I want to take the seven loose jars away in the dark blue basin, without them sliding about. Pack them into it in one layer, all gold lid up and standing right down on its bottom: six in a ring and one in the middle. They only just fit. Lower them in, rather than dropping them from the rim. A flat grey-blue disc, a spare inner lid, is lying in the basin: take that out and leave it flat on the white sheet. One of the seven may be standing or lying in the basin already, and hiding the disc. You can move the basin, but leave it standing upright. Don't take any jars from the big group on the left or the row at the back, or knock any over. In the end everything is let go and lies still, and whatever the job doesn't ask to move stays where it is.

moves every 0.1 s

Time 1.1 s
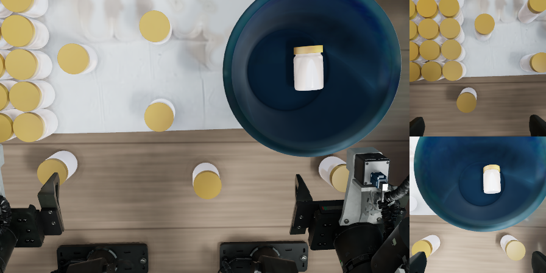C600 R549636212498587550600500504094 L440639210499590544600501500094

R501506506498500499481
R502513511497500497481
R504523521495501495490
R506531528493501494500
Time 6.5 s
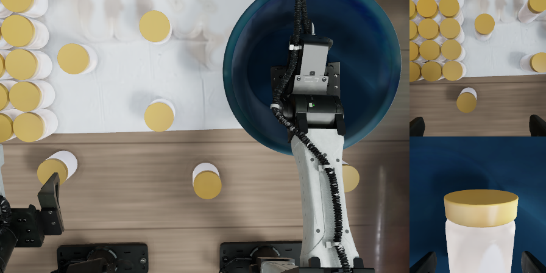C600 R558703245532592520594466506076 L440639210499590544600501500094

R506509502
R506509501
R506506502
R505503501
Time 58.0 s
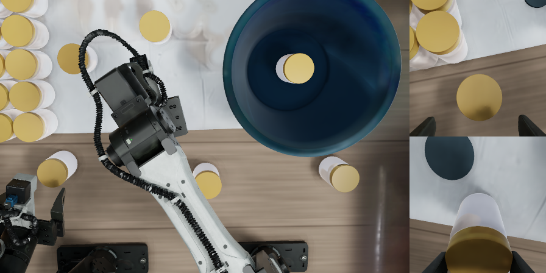C600 R484693225500600497597500524055 L431683193508583555598502483074

R501500500499500499489
R501500500499500499489
R501500500499500499489
R502491501
R503483501500501500490
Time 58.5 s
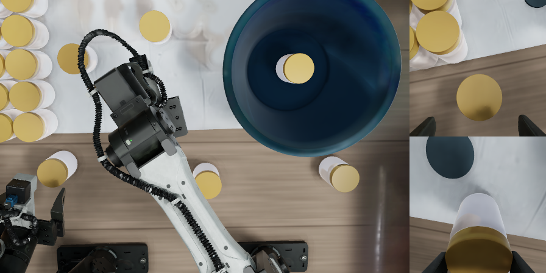C600 R484692225500600498597500524055 L431683193508583555598502483074

R507470501502504502490
R511461499503506503490
R518446498507510505490
R523431500511513507490
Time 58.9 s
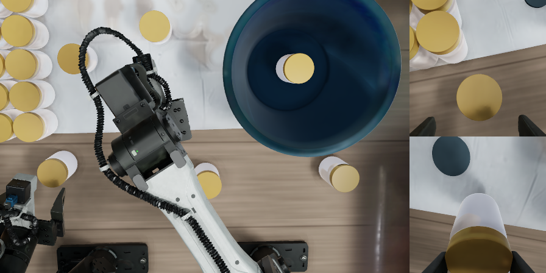C600 R487681225498600501598502520055 L431683193508583555598502483074

R526425500514516509490
R527426500514518509490
R530432500513519509490
R531437502513519509490
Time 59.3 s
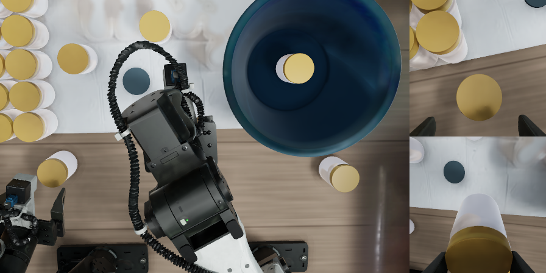C600 R495658226489598518599510504055 L431683193508583555598502483074

R536441504513521508490
R539443505514522508490
R542455508513521506490
R544467510511520503490
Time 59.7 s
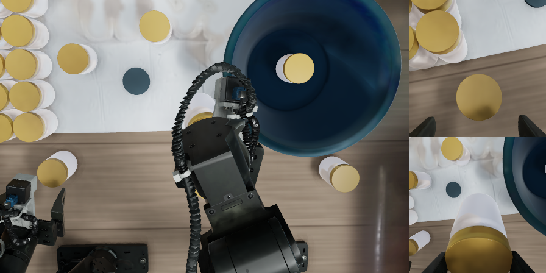C600 R507641226487594531597518486055 L431683193508583555598502483074

R543476512509518501490
R544486515507518500490
R545491517506517499490
R546495516505517498490
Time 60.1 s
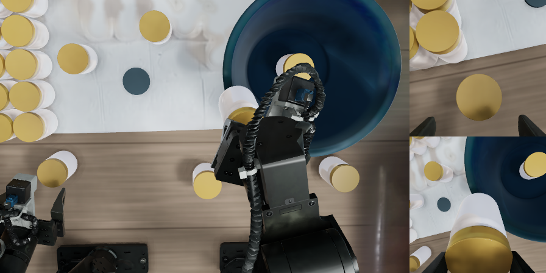C600 R521639229492594534593519469055 L431683193508583555598502483074

R544504515501517498490
R541513514498517498490
R536519513496516498490
R529533511491515499490
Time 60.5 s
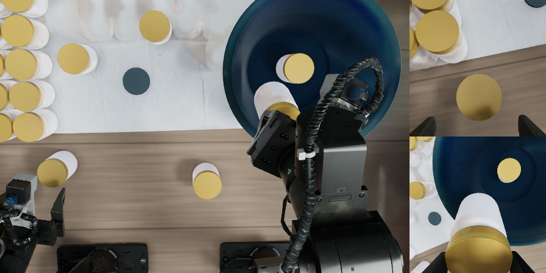C600 R533640230497594533587518454055 L431683193508583555598502483074

R523543510487514500490
R517544511487512501490
R512542511488510501490
R508537510489508501490
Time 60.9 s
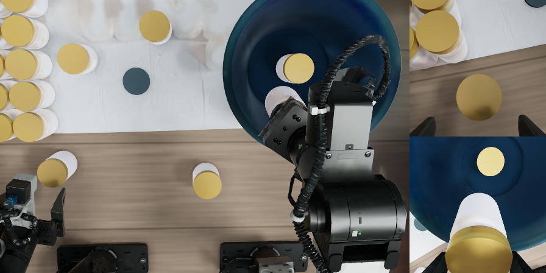C600 R538650230500598520581512443055 L431683193508583555598502483074

R506533509491507502490
R505530509492506502490
R504526507494505502490
R502523508495504502490
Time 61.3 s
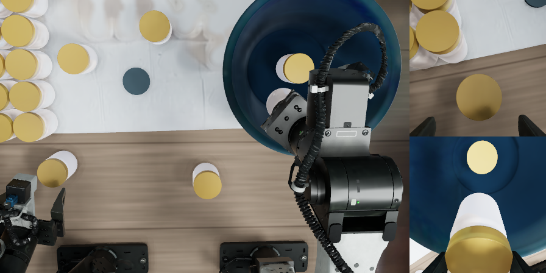C600 R539655230500599513579508439055 L431683193508583555598502483074

R501523508495503502490
R501523509495503502490
R502525509495503501490
R502525509495503501490
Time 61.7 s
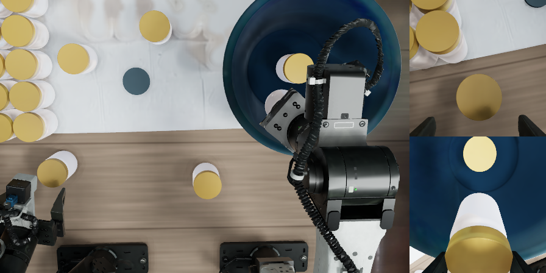C600 R539658230500600510578506438055 L431683193508583555598502483074

R502523509496503502490
R502519510497503501490
R502517510498503501490
R501516509498503501490
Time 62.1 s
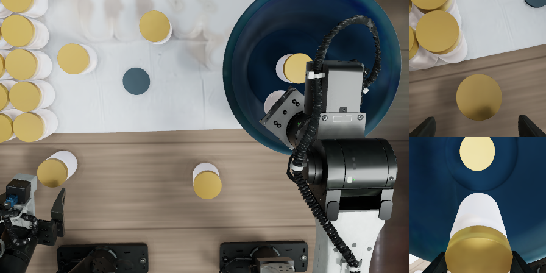C600 R539660230499600508578505437055 L431683193508583555598502483074

R501515509
R501515509
R501513508
R501508506
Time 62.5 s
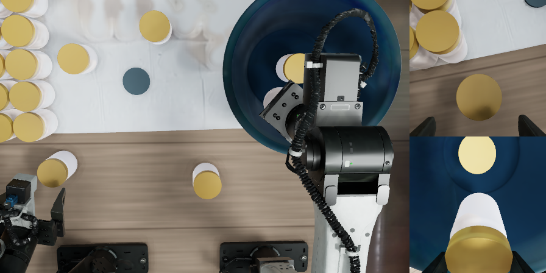C600 R540663232499600506576505436055 L431683193508583555598502483074

R500502503
hold
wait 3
R498504500498499500490
R497509501497499500490
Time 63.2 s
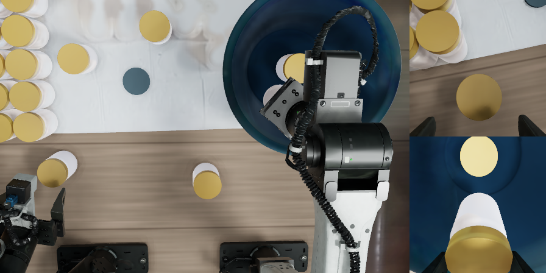C600 R540664233499600506576505435055 L431683193508583555598502483074

R496515502496499500490
R496518503495499500490
R496519504494499500490
R497518505494499500490
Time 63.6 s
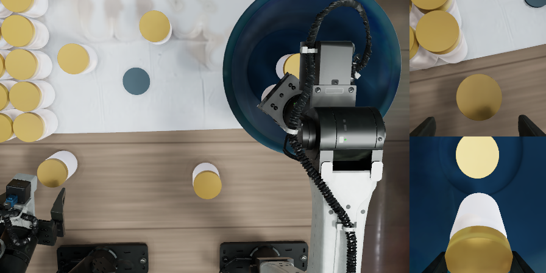C600 R540669234499600501576502435055 L431683193508583555598502483074

R499520504496499500490
R501521503
R501525503
R501527504
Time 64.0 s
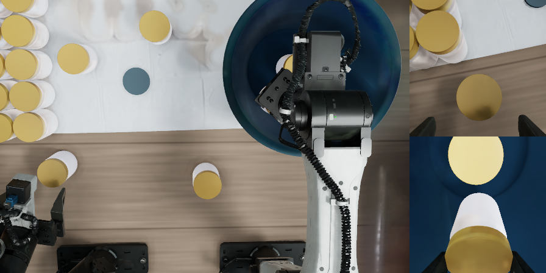C600 R540677234499600496576499435055 L431683193508583555598502483074

R502526507
R503523508
R503516508
R502513507
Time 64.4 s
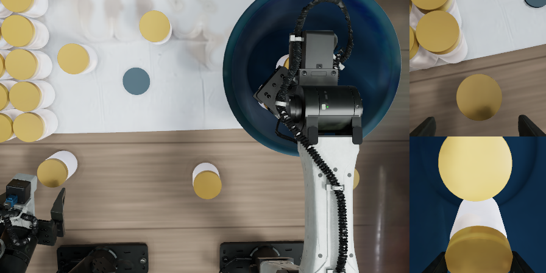C600 R540685235498600497575499434055 L431683193508583555598502483074

R502512506
R501513504
R502512502
R502511503
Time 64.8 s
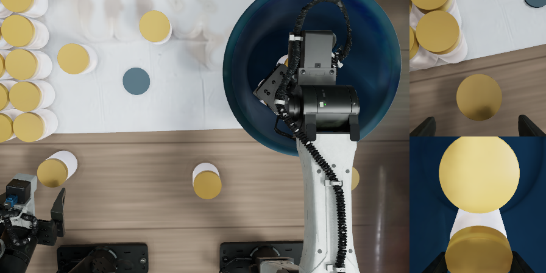C600 R541688237498600499575501434055 L431683193508583555598502483074

R502511503
R501512503
R501512502
R501508501
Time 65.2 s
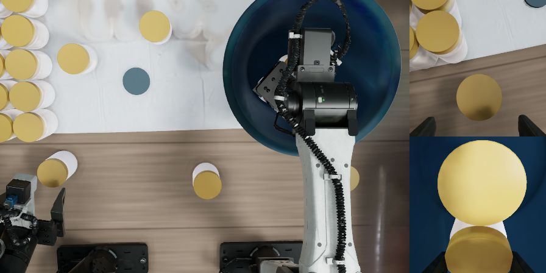C600 R541690238498600499575501434055 L431683193508583555598502483074

R501506500
R501504499
R501503499
R501503498
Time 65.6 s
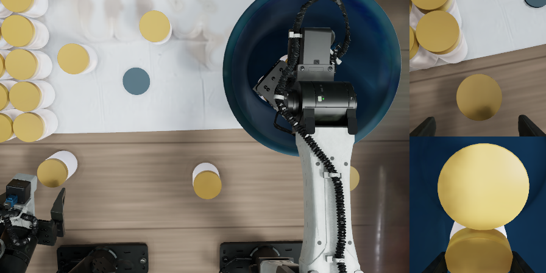C600 R541691238498600500575501434055 L431683193508583555598502483074

R500503498
R500503498
R500502498
hold
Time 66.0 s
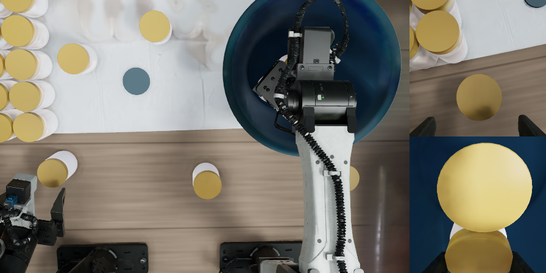C600 R541692238498600499577501436055 L431683193508583555598502483074

hold
hold
hold
R500500499499501500514
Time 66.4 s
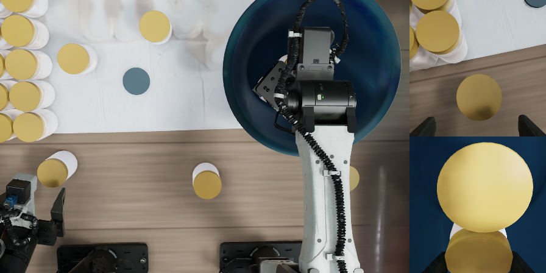C600 R541692238498600499577500436056 L431683193508583555598502483074

R500500499499501500512
R500500499499501500508
hold
hold
hold
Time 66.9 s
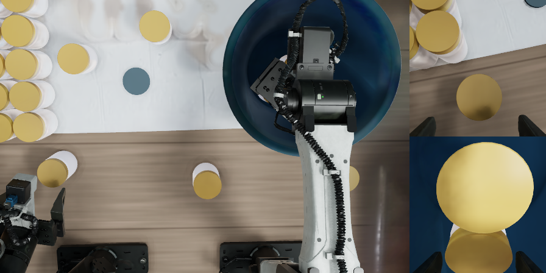C600 R541692238498600499577500436066 L431683193508583555598502483074

R500490500500500500500
R500482501
R500466505504497501500
R499456508506494501500
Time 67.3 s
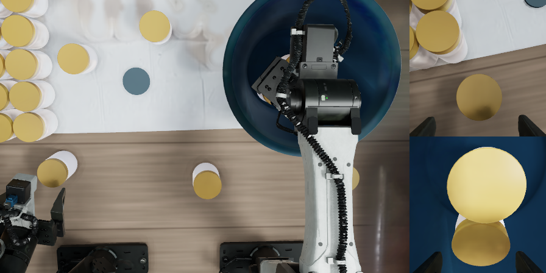C600 R541687239498600500577501436066 L431683193508583555598502483074

R494445509508489501509
R489438510510484501509
R480438511511480500506
R473444510511478499500
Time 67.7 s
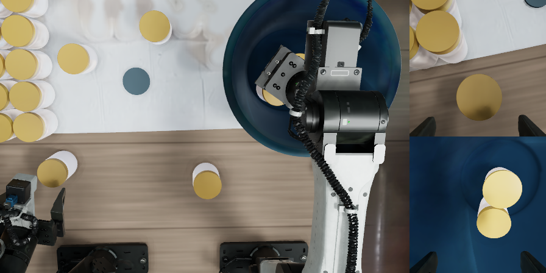C600 R539667245497599514584510446075 L431683193508583555598502483074

R463460508509476498500
R459472507508477496500
R466483505506481496500
R466487508508483495500
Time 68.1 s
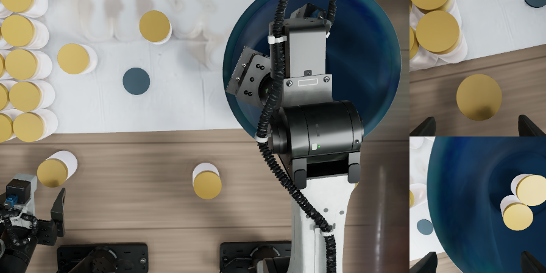C600 R527658247495598521593512466075 L431683193508583555598502483074

R464488511509483494500
R467488513510485494500
R464490517512484493500
R464492518513484493500
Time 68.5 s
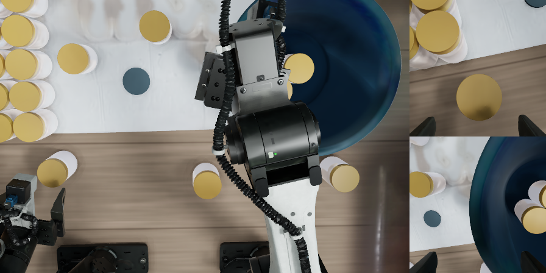C600 R515657247494597523598510482075 L431683193508583555598502483074

R467492520514485493500
R463495525516484494500
R462498527517484494500
R465499527517485495500
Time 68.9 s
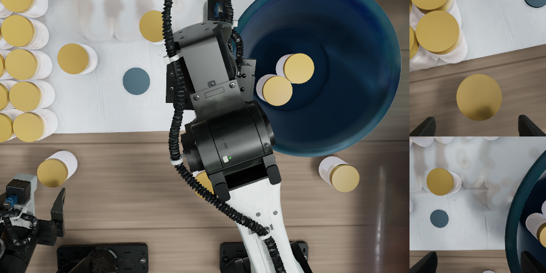C600 R504658250494595530600507498075 L431683193508583555598502483074

R465509527516485496500
R465517527516484496500
R467517527516484497500
R466513529519483499500
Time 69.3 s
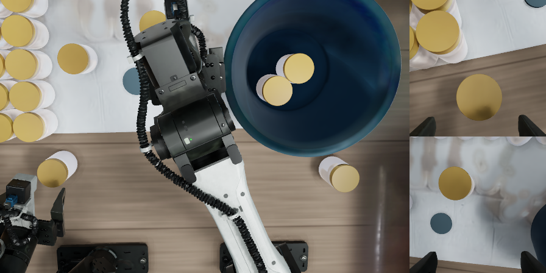C600 R495668252493595532599503514075 L431683193508583555598502483074

R466510531522483501500
R469510529521484502500
R475503528522485504500
R479492529522487506500
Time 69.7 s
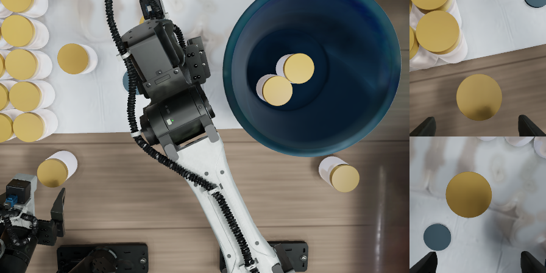C600 R489683255491593535596500527075 L431683193508583555598502483074

R483487527521489507500
R485479525520490507500
R485475521519492507500
R488473519517493507500
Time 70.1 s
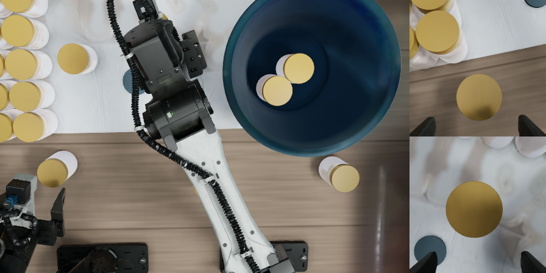C600 R487689258487591539594499535075 L431683193508583555598502483074

R490472517516494508500
R491472517515494508500
R493473516514495507500
R493473516514495507500
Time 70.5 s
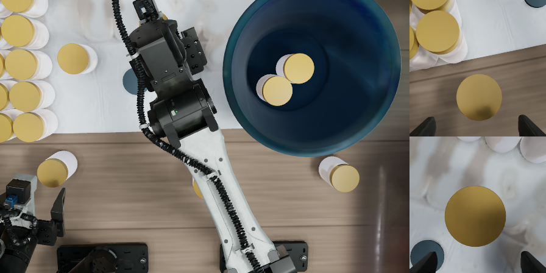C600 R487691259484590541593500538075 L431683193508583555598502483074

R493473515514496507500
R493471513513496506500
R492467513513497506500
R492465513513498506500
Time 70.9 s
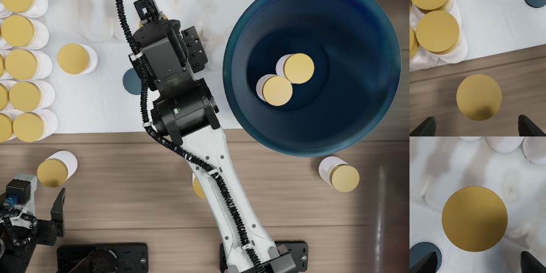C600 R487692260482589541592500540075 L431683193508583555598502483074

R493465513513498506500
R493466512513498506500
R494469511511498505500
R495478510508499504500
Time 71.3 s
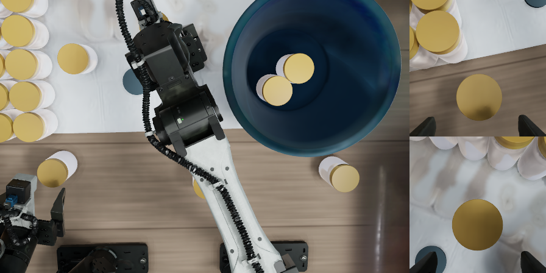C600 R486685262478585548591500541075 L431683193508583555598502483074

R497491506504500502500
R498500504
R499502502
R500502501
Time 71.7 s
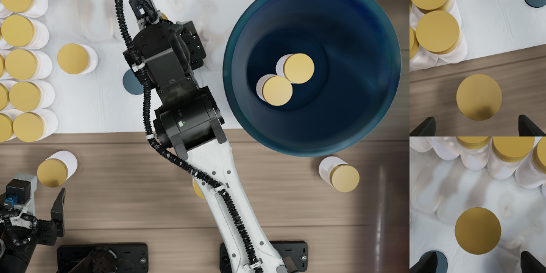C600 R485683263477583551591501541075 L431683193508583555598502483074

R500502501
R500502500
R500502500
R500502501
R500502500
R500502500
R500502500
R500502500
R500502500
R500502500
R500502500
R500503500
R500503500
R501504499
R501504499
R501504499
R500504499
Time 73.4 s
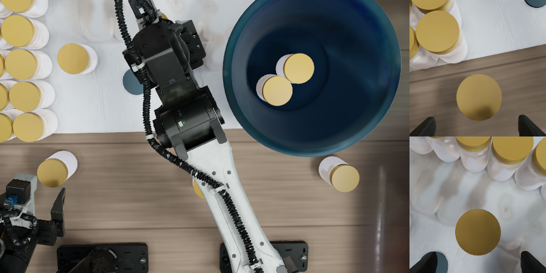C600 R485683263476583551591501541075 L431683193508583555598502483074

R497509501
R493514503499499499500
R492518505
R493516507
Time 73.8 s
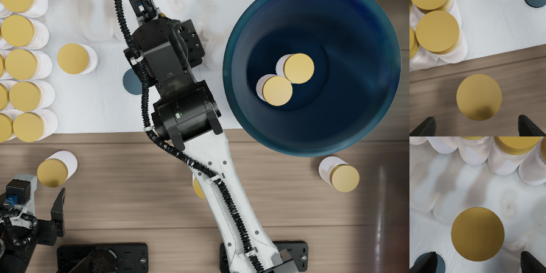C600 R485688263478585548591501541075 L431683193508583555598502483074

R493510508503499501500
R492506508504499501500
R493503506504499501500
R494506504503499501500
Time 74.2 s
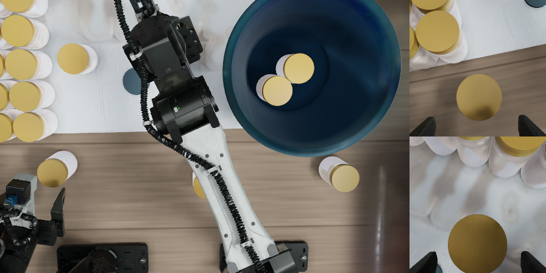C600 R484690265477584549591501541075 L431683193508583555598502483074

R494508503
R495511502
R495515501
R496514500
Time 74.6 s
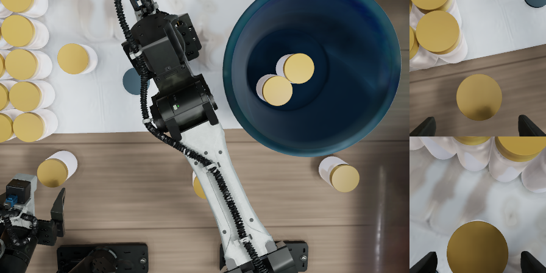C600 R484691267477583550591501541075 L431683193508583555598502483074

R496512499
R497509498
R497507497
R497507497
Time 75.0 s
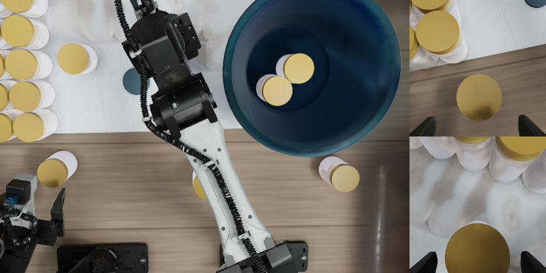C600 R483692267477583550591501541075 L431683193508583555598502483074

R497507497
R497505497
R497502499
R498500500
